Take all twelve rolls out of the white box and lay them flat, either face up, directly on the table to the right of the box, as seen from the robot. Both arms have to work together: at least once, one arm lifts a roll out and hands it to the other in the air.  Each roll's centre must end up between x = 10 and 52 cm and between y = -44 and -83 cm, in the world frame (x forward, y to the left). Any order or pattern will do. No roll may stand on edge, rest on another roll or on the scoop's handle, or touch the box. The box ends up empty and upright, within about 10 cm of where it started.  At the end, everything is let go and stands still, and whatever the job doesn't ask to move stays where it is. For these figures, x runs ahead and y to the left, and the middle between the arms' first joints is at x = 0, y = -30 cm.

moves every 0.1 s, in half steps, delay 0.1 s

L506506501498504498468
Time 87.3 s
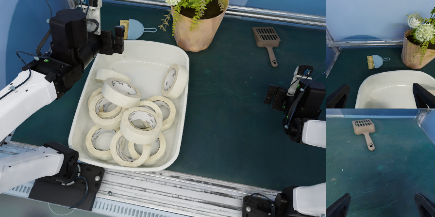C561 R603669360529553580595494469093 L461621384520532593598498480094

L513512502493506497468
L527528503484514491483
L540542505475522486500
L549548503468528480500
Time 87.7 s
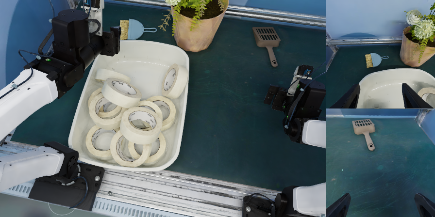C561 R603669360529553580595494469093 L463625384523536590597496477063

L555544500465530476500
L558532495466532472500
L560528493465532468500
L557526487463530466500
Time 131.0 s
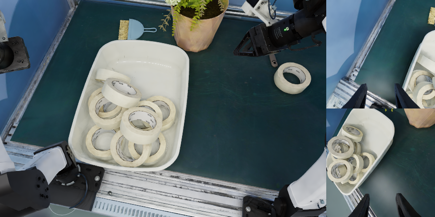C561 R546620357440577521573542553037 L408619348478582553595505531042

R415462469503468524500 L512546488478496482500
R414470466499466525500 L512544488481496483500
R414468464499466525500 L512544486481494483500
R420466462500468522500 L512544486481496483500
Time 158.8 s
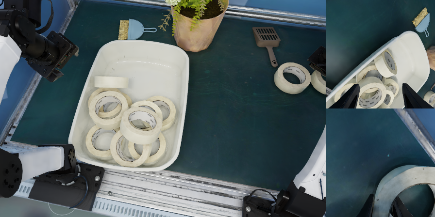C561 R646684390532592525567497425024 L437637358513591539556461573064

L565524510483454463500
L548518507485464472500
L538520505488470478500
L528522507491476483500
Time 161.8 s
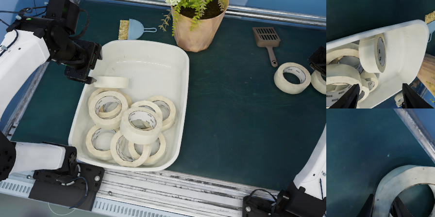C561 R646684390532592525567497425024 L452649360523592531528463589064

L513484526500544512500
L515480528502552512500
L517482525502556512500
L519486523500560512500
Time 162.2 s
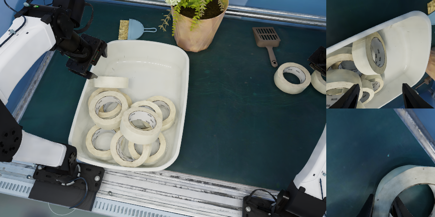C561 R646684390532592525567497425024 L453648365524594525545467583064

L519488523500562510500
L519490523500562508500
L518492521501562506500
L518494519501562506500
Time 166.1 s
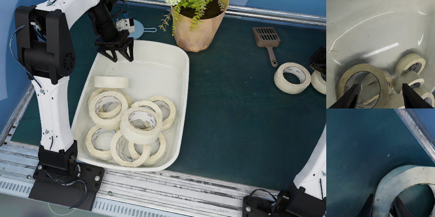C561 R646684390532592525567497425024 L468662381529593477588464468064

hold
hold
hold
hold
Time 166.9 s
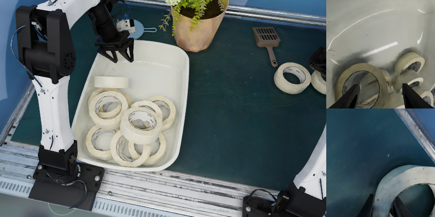C561 R646684390532592525567497425024 L468662381530592476587463468064

hold
L501504496499500504500
L502510491495500507500
L506522480488500514500
L507532470484498521500
L500534467486496521500
L494530469489496518500
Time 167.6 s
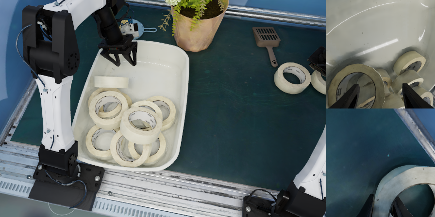C561 R646684390532592525567497425024 L471665378525592470588465468064

L486528470492496514500
L485526474496496511500
L488522478500496510500
L489514484503496507500
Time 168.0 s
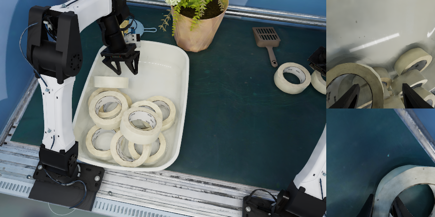C561 R646684390532592525567497425024 L470671372522590463590467471064

L490504490507496507500
L492496491509498504500
L492494491511498504500
L492494489511498504500
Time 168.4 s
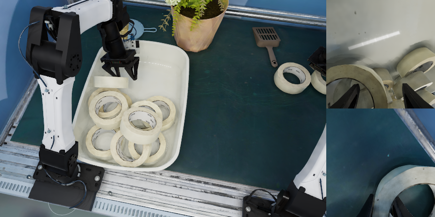C561 R646684390532592525567497425024 L470673370521590462590467472064

L493494493511498504500
L493492497509498504500
L493492497509498504500
L493492497509498504500
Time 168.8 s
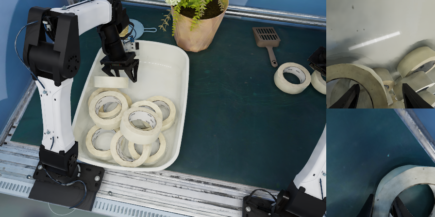C561 R646684390532592525567497425024 L470674368521590463590467472064

L493490495509498504500
L494488499509498504500
L494486501509498504500
L494488501507498505500
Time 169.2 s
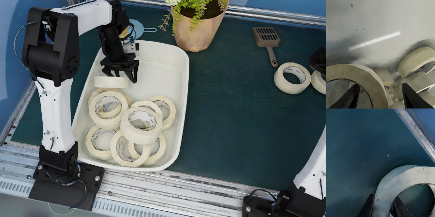C561 R646684390532592525567497425024 L470674368521590463590467472064

L492488502507498505500
L492488500507498505500
L492488502507498505500
L492488500507498505500
L492488502507498505500
L494488501507498505500
L492488502507498505500
L494488501507498505500
L492488500507498505500
L492488500507498505500
L492488502507500505500
L494488501507500505500
L494488501507498505500
L492488502507498505500
L492488502507498505500
L492488502507498505500
L492488502507498505500
L492488502507498505500
L492488502507498505500
L494488499507500505500
L496492499507500503500
hold
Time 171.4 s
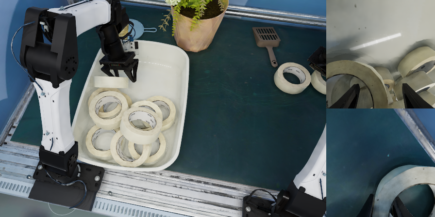C561 R646684390532592525567497425024 L469673368520592465591469472064

L498504498
L498504500
hold
hold
L498502498500500502460
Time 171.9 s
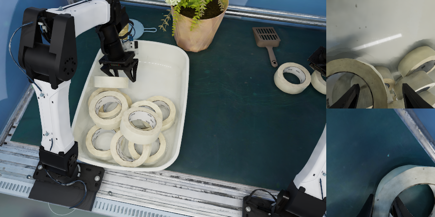C561 R646684390532592525567497425024 L469672368520592466591470471064

L498502500500500500460
L500502498500500500460
L500502498500500500475
L502504500500500500476
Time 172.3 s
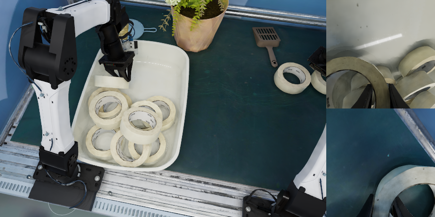C561 R646684390532592525567497425024 L469672368519592466591470472025

L500504500500500500476
L500504500500500500476
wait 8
R500500500500500498517 L500494502
R500500500500500498517 L502484502502500498490
R500494500500500498515 L503460504507500495490
R500490502 L503436506513500493490
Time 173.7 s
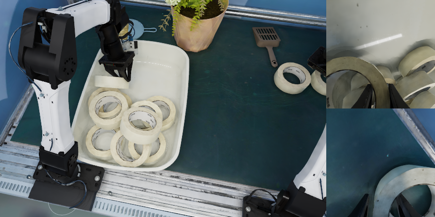C561 R647684390532591524566497425039 L469672368519592467591470472025

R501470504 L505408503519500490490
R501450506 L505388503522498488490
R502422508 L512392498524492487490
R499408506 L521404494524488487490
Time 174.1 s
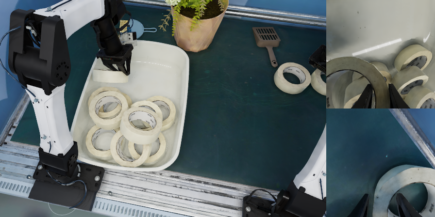C561 R647679391533591525566497425039 L469661370523595478590471468025

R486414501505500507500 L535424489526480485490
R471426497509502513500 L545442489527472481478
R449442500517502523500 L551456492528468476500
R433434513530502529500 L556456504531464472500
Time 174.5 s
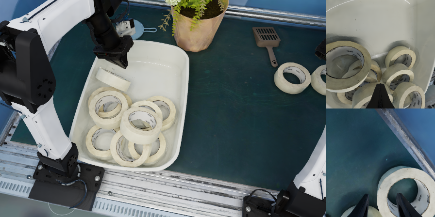C561 R646672392530592526566500425039 L473651366530595495592470473000

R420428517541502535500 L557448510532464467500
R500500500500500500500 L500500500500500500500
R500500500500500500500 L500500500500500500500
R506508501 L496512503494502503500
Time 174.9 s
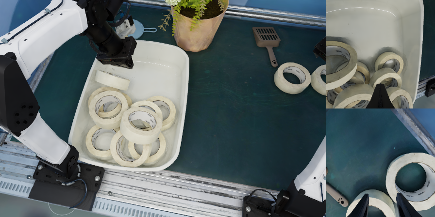C561 R641668391523592532564510424039 L477647364535593505592466478000

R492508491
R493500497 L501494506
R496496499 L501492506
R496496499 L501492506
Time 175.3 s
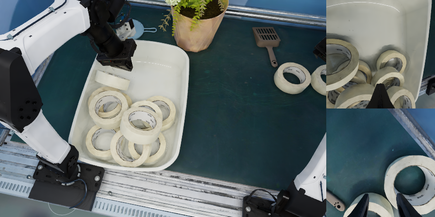C561 R642669391524592530564508423039 L477649364534594503592467479000

R481492497500496502523 L487488509506498499540
R467488498501494504523 L474482513508494500540
R444478494501488504512 L448472516515488501527
R422458499503484506500 L426464520517484505500
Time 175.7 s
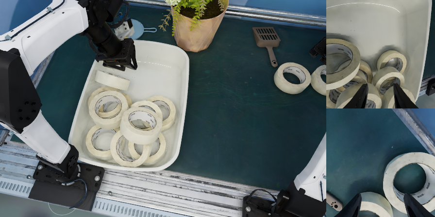C561 R640672389522594527564507424061 L474648365534594505593467481041

R413440502507480505500 L420464519518484507500
R409430503509480506500 L417464514518484509500
R407434493507478507500 L414468508516484511500
R406444485506478509500 L409468503516482511500
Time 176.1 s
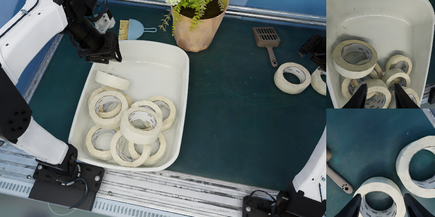C561 R627667389518594530571509430061 L461642367531594518595471489042

R424456486503482507500 L431474501514488510500
R423458482504482509500 L430476497512488512500
R421456479504482509500 L427478492512486512500
R409454473502478510500 L413474490513482514500
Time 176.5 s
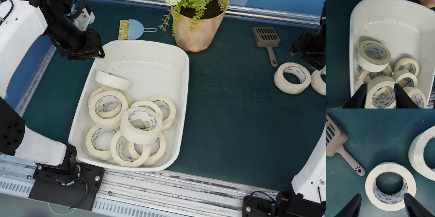C561 R618664386514594530575510435061 L451638367525593526597475495042

R423454482503482507500 L429476491512486512500
R422456476504480509500 L432476486513486514500
R420462466502480510500 L429480481511486516500
R413462458502478510500 L416476475512480518500
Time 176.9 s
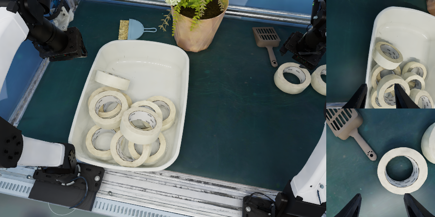C561 R606660382509595531580512442061 L438634364517592535598480505042

R425460470504482509500 L431478481509486515500
R425460468504480509500 L434478476509486515500
R423464462502480510500 L431480468507484517500
R415468449500478510500 L421478460510478519500
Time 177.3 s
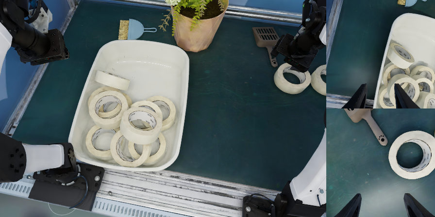C561 R595657377504595531585513449061 L427631359507591541598486515042

R429468461502482510500 L439480469507484517500
R431468456502480510500 L447482469507486517500
R429470450502480510500 L449486469505486517500
R419472440500476512500 L440486461505482517500
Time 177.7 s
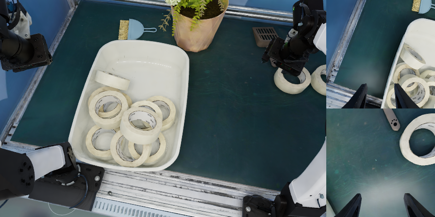C561 R586655371499595530588515456061 L418628353496589545597492525042

R432472454502480510500 L454484470505486515500
R436472451502480510500 L466488480502492512500
R436478443500480510500 L477492488500496510500
R425482429498476513500 L475494488500494508500
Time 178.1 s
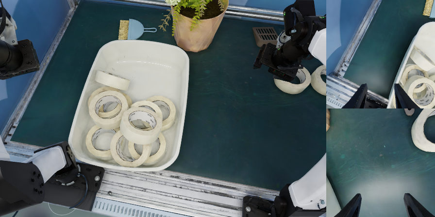C561 R577653365494595530591517463061 L413626349488588547595496531042

R439478447498480511500 L480494492502496508500
R434476454498478513500 L485494495501498506500
R427478457498476513500 L488496500
R420480452496474513500 L490496502
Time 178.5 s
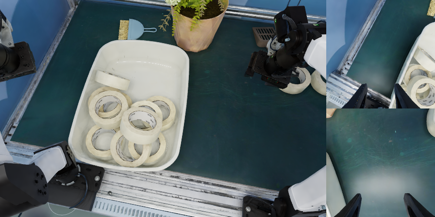C561 R569652358489595528594519471061 L411625347486587546594498533042

R409476460496470513500 L491496504
R405474471494470513500 L491496504
R401472480494470513500 L491496504
R398468489495470515500 L491496504
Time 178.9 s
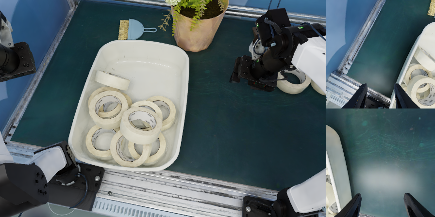C561 R554649352481595523596523486061 L411625347486587546594498533042

R400476491492470514500 L491496504
R400480487488470514500 L491496504
R424484486490478512500 L493496505
R424484478490478512500 L495496505
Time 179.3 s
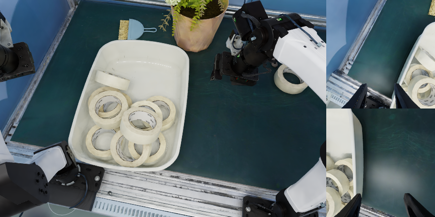C561 R539647353474595518596527499061 L411626346485588546594499533042

R421482472490476510500 L497494505
R405480471490472510500 L497494505
R422484476492478510500 L497494505
R427486469490478510500 L497494505
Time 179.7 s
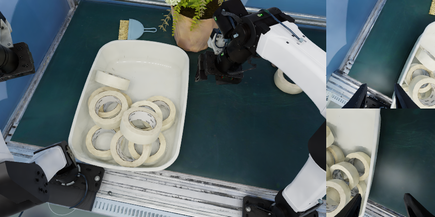C561 R527645350470595512595529509061 L411626347485588546595499533042

R426486465488478510500 L497494505
R411484462488474510500 L497494505
R424486464490478510500 L497494505
R427488457489478508500 L497494505
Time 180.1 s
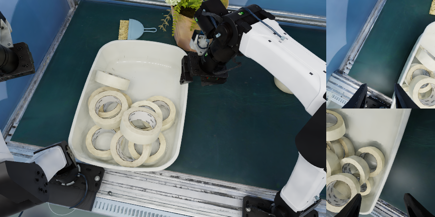C561 R516644347467594506593532518061 L410626347485588545595499533042

R428488455487478509500 L497494505
R422488454487476509500 L499492504
R433492456487480509500 L499492504
R447498457489484508500 L499492504
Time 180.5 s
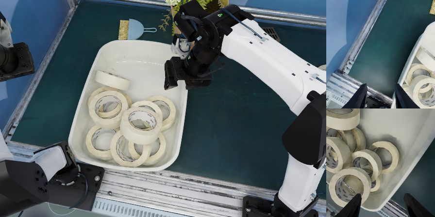C561 R506644342465594500590534526061 L410626347485588545594499533042

R458502461489486506500 L499492504
R461504465491488506500 L499492504
R461506467491488506500 L499492504
R464502472493490507500 L499492504
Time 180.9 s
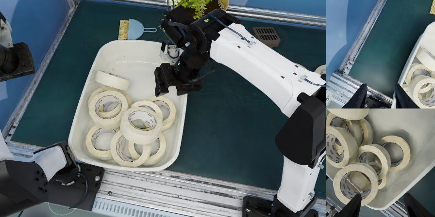C561 R501645338465594496589535530061 L410626347485588545594499533042

R469500477493492507500 L499492504
R474504481493494507500 L499492504
R476508480493496507500 L499494504
R476512480493496505500
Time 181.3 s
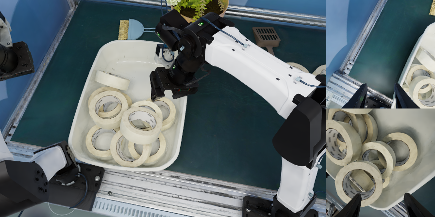C561 R499646336464593495588536532061 L410625347485587546594499533042

R477514478493496505500
R480508481493498505500
R484506483493498505500
R487502486495498505500
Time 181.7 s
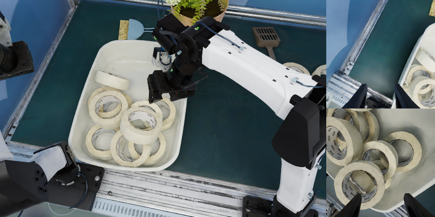C561 R498647335464593494587536533061 L410625347485587546594499533042

R487502486495498505500
R487500484495498505500
R487498484495498505500
R489498486493498505500
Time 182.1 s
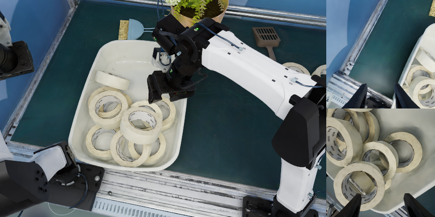C561 R498648335464593494587536533061 L410625347484587546594499533042

R489498486493498505500
R489498486495498505500
R489498486494498503500
R491498485494498503500
R491498485494498503500
R491498485493498503500
R491498485493498503500
R491498485493498503500
R491498485493498503500
R491498485493498503500
R491498487494500503500
R494498489
